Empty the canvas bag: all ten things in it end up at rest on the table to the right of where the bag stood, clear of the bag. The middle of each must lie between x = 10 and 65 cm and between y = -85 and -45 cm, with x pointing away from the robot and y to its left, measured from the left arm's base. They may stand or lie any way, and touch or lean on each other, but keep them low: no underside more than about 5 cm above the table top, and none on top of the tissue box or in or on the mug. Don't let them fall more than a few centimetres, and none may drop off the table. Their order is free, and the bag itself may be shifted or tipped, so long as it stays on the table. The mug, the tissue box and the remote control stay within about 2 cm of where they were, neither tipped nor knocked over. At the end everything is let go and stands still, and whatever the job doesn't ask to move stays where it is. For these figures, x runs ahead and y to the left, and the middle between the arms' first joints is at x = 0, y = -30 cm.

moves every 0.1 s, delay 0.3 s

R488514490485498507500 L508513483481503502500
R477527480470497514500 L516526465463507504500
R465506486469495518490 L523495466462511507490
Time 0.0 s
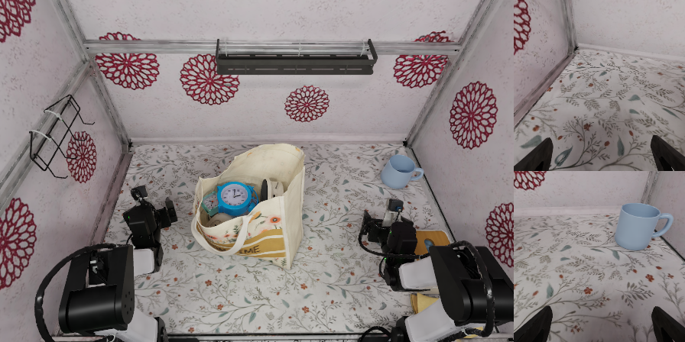C550 R597702376515535593599498485094 L417696382476537590596496528094

R456486494472494520490 L528462474468514510489
R452473498473494520488 L530443477472516512487
R451467497473495519493 L531440474472517513492
R451465495472496518489 L531446468470519514489
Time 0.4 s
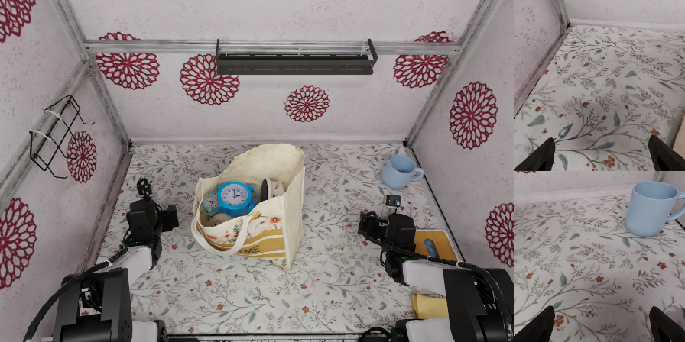C550 R591700376507550586599506488087 L422694377480556581598505521087

R451463493472497517493 L531449465468520516492
R453466492469499514489 L531449465469523519487
R454470490467499512492 L533451467469525521491
R453470490468499509487 L540451481477529525486
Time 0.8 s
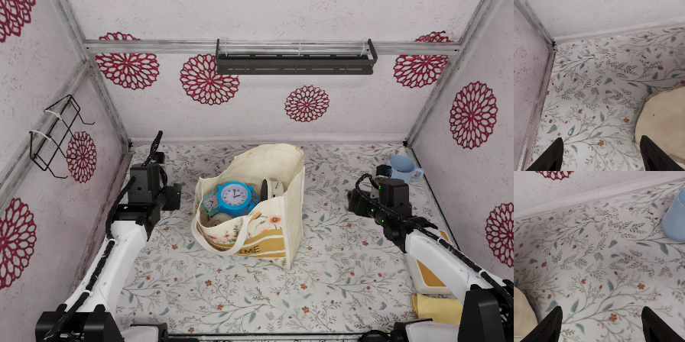C550 R575682382490563577597523494073 L433667376488566574598518500072

R453470490469498507491 L547448494485533527490
R447472496474495504489 L550473502489534529489
R442474502478493502493 L549498505492533530494
R441488503484491500495 L535533495487527528500
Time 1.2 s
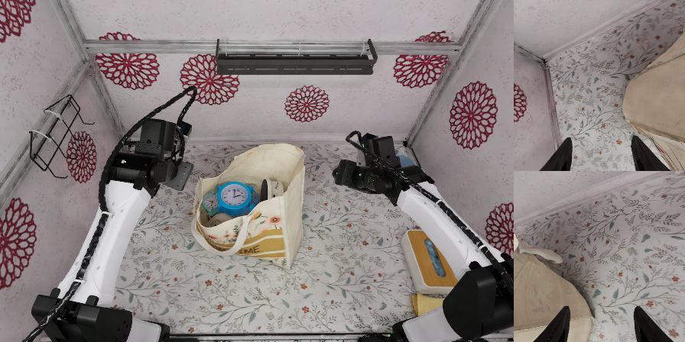C550 R559665387479576561594533491058 L449643375494576565589533469055

R443499503488490499500 L525547491486522524500
R466510494490493498500 L510534492490513517500
R486510491492497498500 L501518495495507510500
R501508489493500498500 L497504500499502505500
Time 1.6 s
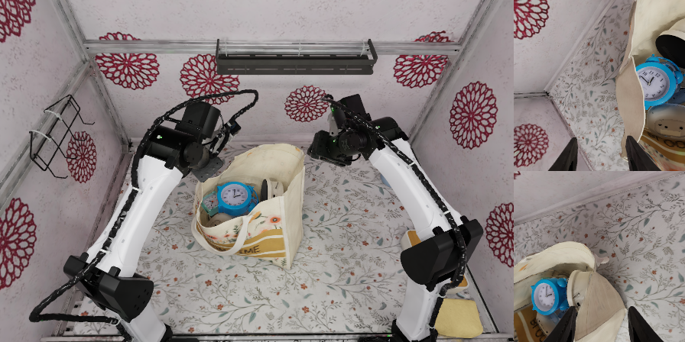C550 R538653394470581550593537496048 L467642377497580559563548438047

R502503493496501499500 L497501500500501503500
R501501496 L497500500
R500501498 L498500500
L498500499
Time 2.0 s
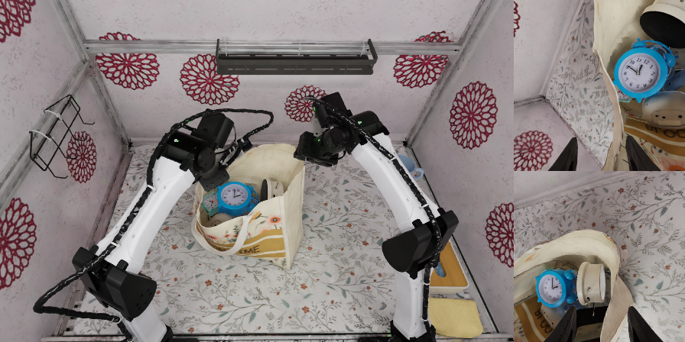C550 R531655393469585543594535498048 L469649375494584554552549430047

hold
R500502500
R500503500
R500503501
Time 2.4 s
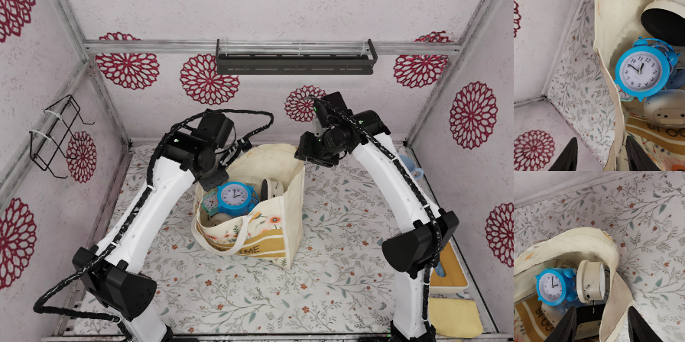C550 R531654392469585542593535497048 L468649375493584554551550430047

R500502501
hold
hold
hold
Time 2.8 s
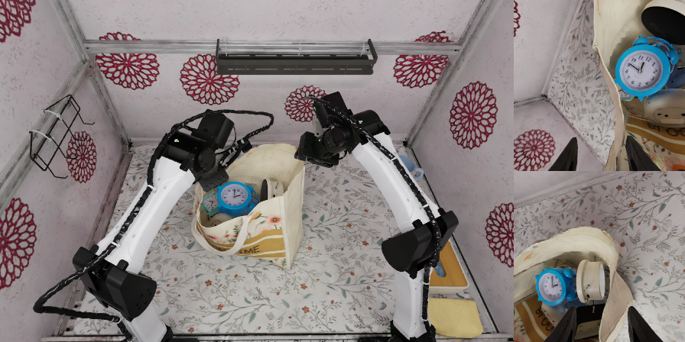C550 R531655392469586542594535497048 L468649375493584554551550430047

hold
R499513500498500499500 L499512501
R498526501497500498500 L499525502501499499500
R498534501496500498500 L500530504
R497530502498500499500 L501524509504499497500
R496510503502500501490 L503507512507499496490
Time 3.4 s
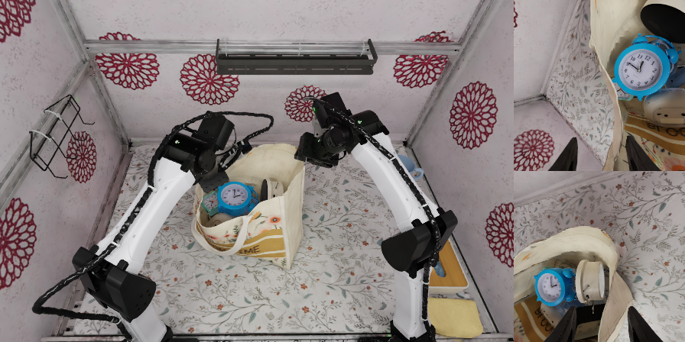C550 R531657392470587540594534496048 L468652374492585553551549429047

R497497502504500501490 L501498509506499497490
R500493498503500500460 L500498505503500498460
R503493497502500499461 L500500502500501499462
R506495497501500498480 L501505497497503501476
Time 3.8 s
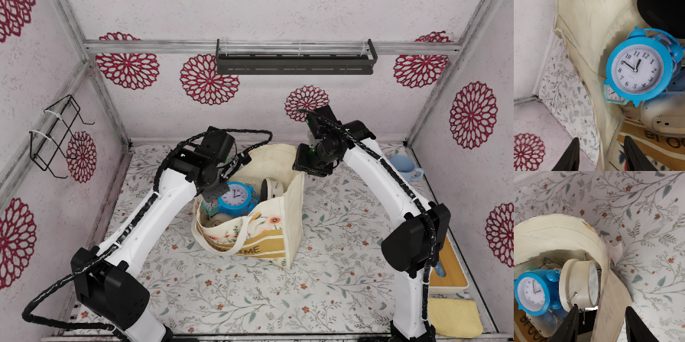C550 R531668393471589535594533494041 L468660375492584554552550431041

R503493496503492498484 L500505498497503501477
R503493496503491498484 L500505498497503501477
R503493496503491498484 L500505498497503501490
R503493496503490498490 L500505498498502502490
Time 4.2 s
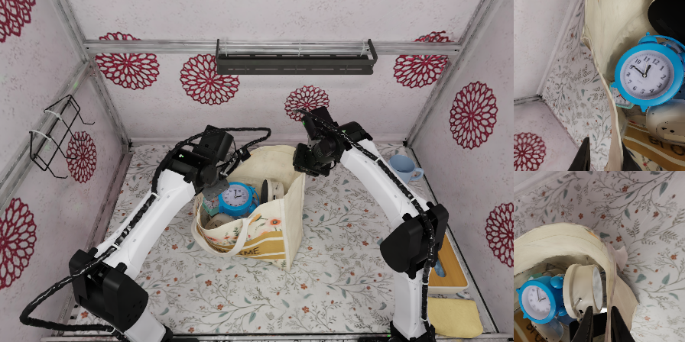C550 R530668393473589537593534486016 L468659376493582557555551433024

R503493496503490498490 L500504498498502502490
R503491496503490498490 L500502498498502502490
R503489496503490498490 L499500498498502502490
R503489496503490498490 L500500498498502502490
R502489497503490499490 L499500498498502502490
R501489498504490499490 L498500498498501502490
R501489498504490500490 L498500498498501502490
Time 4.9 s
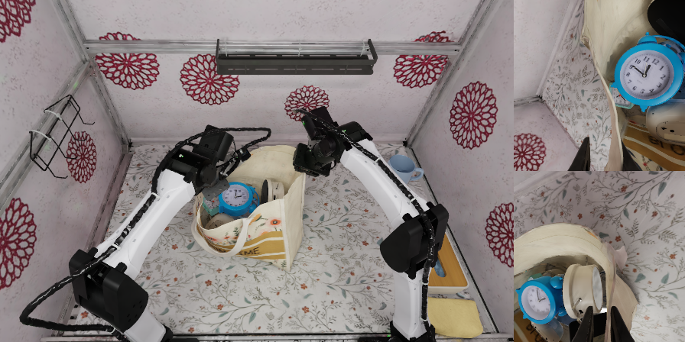C550 R530668393474589537593533486016 L468659376493582557554551433024

R500489498504490500490 L498500498
R500489498504489500490 L498500498
R500489498504489500490 L498500498
R500489498504489500490 L498500498
R500489498504489500490 L498500498
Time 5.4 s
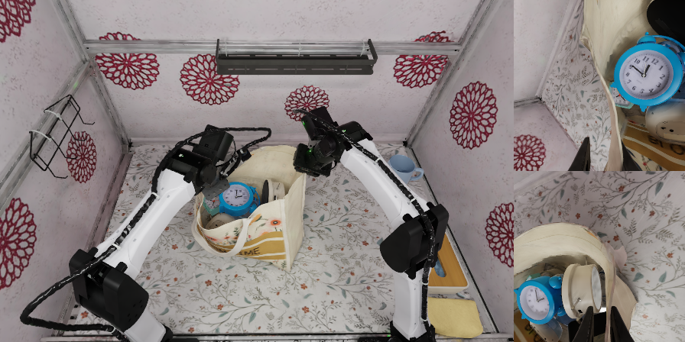C550 R530668393475590537594532485015 L468659376494582556554550432023

R500489498504489500490 L498500498
R500489498504489500490
R500489498504489500490
R500489498504489500490
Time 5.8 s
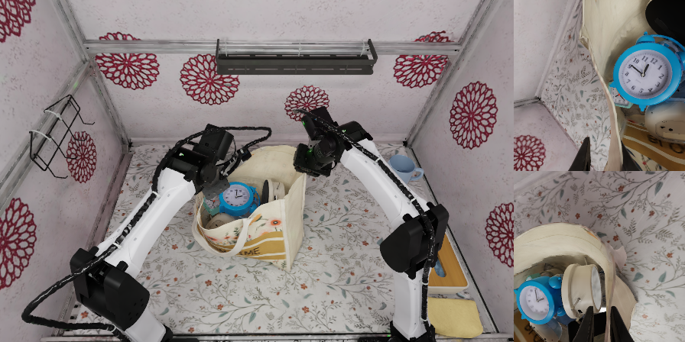C550 R531668393475590537594532485015 L468659376494583556553550432023

R500483498504489500490 L499493499
R500476498504489500490 L499487499
R499472499504489500490 L498483499
R497467499505489502486 L497479500
R497467502507489503488 L496480503504498500480
R499465502508490505489 L497478507507496499481
R498464502509490506490 L496477509508495498482
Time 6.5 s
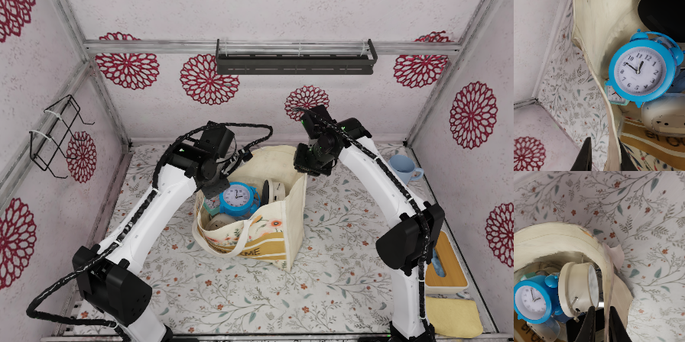C550 R531668392478592534595528484012 L469658374495586551550547427020

R497462502509490507491 L496476510509495498483
R499464500510492507491 L496479513509496498490
R501465497510494507492 L496481515510498498490
R505466489511499507492 L499482520511503497490
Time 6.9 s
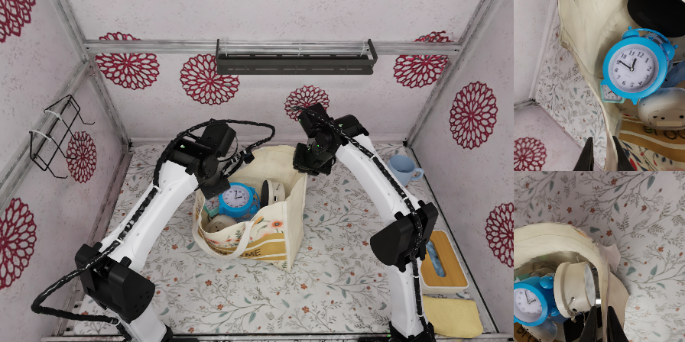C550 R532668391481593532596525484009 L470657373495588548548544424017

R510466482511504507492 L502482523511508497490
R513467472510509507492 L506482527510513497490
R514470465509512506492 L508484530509517497490
R513473457508517505492 L512485534509520497490
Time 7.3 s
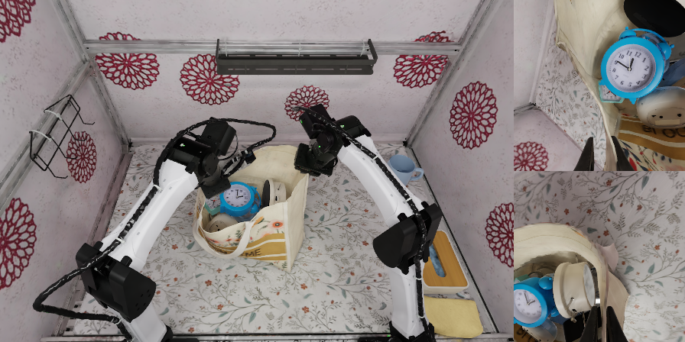C550 R534667390483593534595525479008 L471657373498588548544544421016

R515477450506520504492 L515486538509521496487
R512480443504522503492 L519486541510520494490
R510481438503523502492 L524485543509519492492
R504481435504522502493 L528484539509520491492
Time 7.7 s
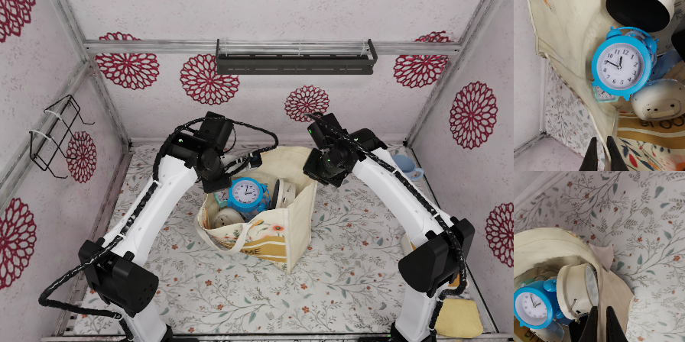C550 R541663382491590543587528459008 L476656375512588545518543411009

R499481434504522503493 L532483536509520491492
R495479441506520504493 L533482532509517490492
R492479448506517504493 L533481531509514489492
R491481460507511505493 L529484529509507488492
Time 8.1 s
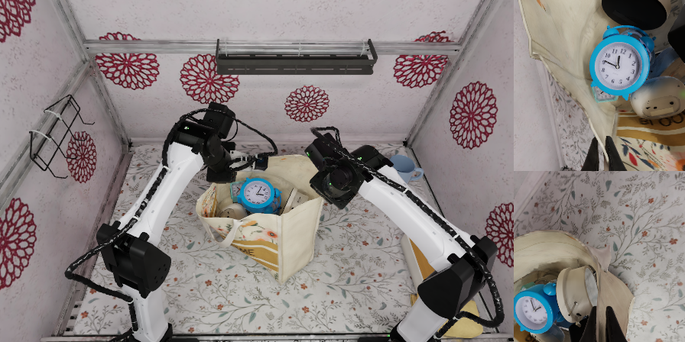C550 R547664366508590543569526432007 L483657381526589537488541409008

R491483471508507505494 L527487528508502487492
R492490482509501504494 L522494528508497487492
R492498489509497504494 L519502529508493487492
R492504493508494503494 L517509529507491487492
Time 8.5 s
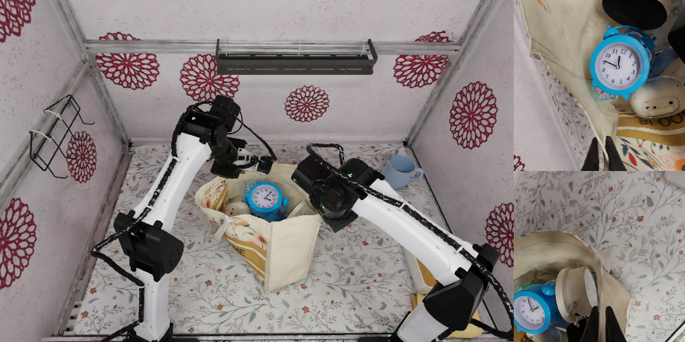C550 R547664352520590538552524418007 L489657382533590528466539415008

R490509494506491502494 L514513528506490487493
R489508494504490500539 L513513527503488488539
R489507493502489498538 L511513527500487489539
R490505492500490497526 L509510525499487490526
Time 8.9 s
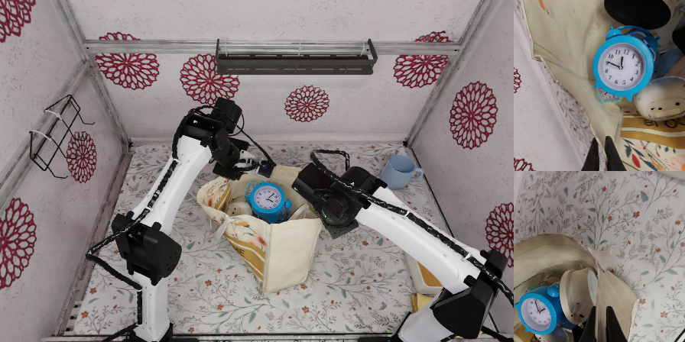C550 R548664350519589542543530415008 L491658382537588531461545419008

R500500497500496498500 L502507523500487493500
R505500497500498497500 L501507523500488494500
R505500497500498497500 L501507523501488495500
R505500497500498497500 L500507522501489496500
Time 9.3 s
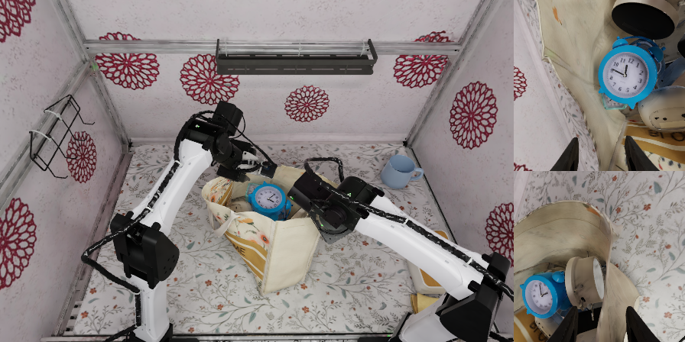C550 R543666349514588545549533420045 L494659383542585531464547419045

R510487496496485493500 L490492511496472496500
R514474496492472489500 L480477500490455497500
R518461503493462489500 L476457491490440492500
R520453508494458490500 L478438481493434486500
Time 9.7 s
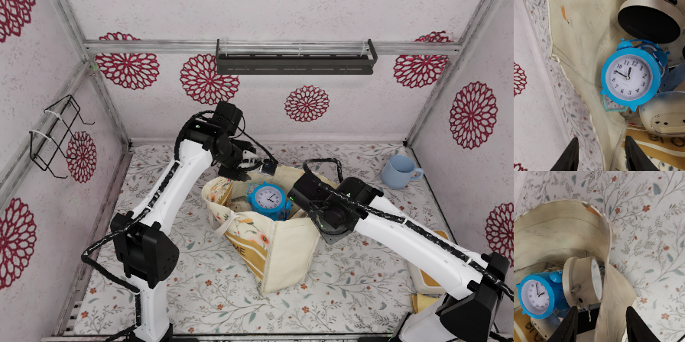C550 R544667349515588545552531421045 L494660384543585532470547417045

R517456516497455490500 L480437469496430478500
R511461521499452490500 L481437460499429473500
R502472524500449490500 L475450455499427469500
R496482527500448489500 L471459457501426467500
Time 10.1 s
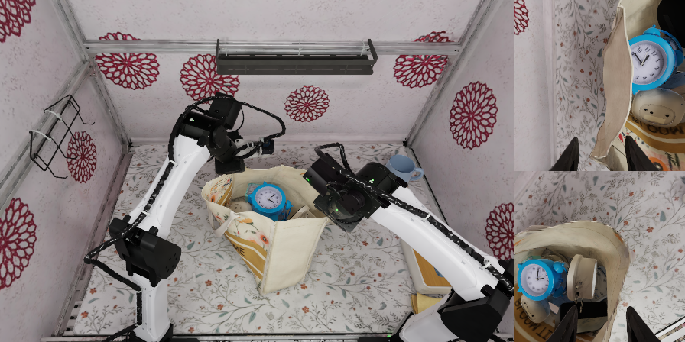C550 R548656352509589544577522440046 L486651384524587543515540410045

R488496529500446487500 L471475463501425465500
R483503531500445487500 L475486470502425465500
R480507531502444489500 L481495479504425464500
R479506533505445491500 L485499485507426464500
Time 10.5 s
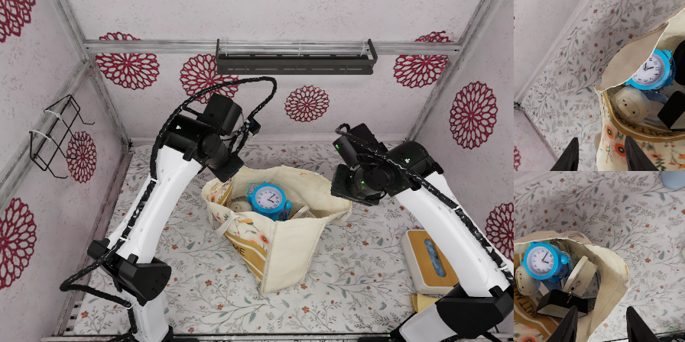C550 R552647360497589546597513480046 L479640372509586551574529439045

R480507533506447493500 L488502490510428465500
R480506534508449495500 L490502493513429466500
R482507534508455497500 L493502496516435469500
R484508533507460498500 L495503498517439472500
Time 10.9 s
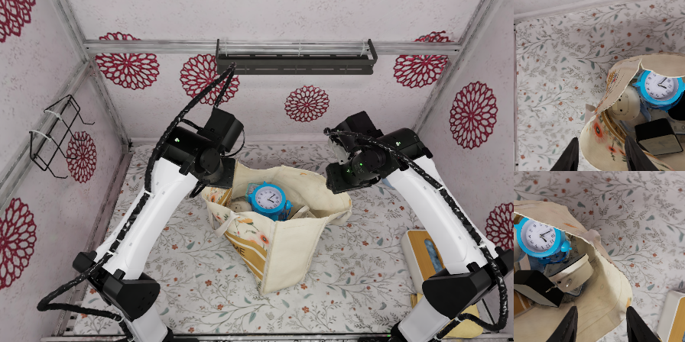C550 R549651368488592538595500531046 L472644366492587550600508501045

R487507530506469500500 L499503499517451477500
R489506528505476501500 L502502501516461482500
R492502519504485502500 L504498501513474486500
R493498513504491503500 L506499500508484489500
